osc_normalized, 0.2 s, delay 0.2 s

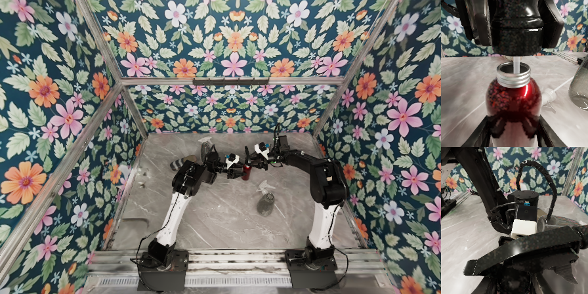R 405 -70 160, -3 98 -19, 100 3 -1, 30. L 407 -61 75, -14 -99 -1, -99 14 2, 47. Camera -113 69 903, 64 0 -77, -1 -100 0

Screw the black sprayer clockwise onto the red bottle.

[-0.004, -0.008, -0.056, -0.027, 0.023, -0.009, 0.56, 0.000, 0.000, 0.000, 0.000, 0.000, 0.000, 0.17]
